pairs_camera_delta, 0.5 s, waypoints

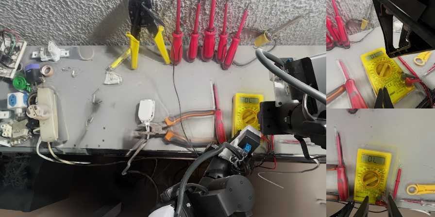R 237 16 521, 0 -2 100, 100 -4 0, 26. L 181 63 545, 54 -66 53, 82 54 -18, 0. Camera 609, -5 -21 -98

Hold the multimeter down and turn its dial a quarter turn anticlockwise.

R: position x=-22 y=-8 z=+19 rotation rx=-1.9 ry=+2.6 rz=+23.8 grip=+1 | L: position x=+1 y=+1 z=+0 rotation rx=+0.0 ry=-0.2 rz=+0.8
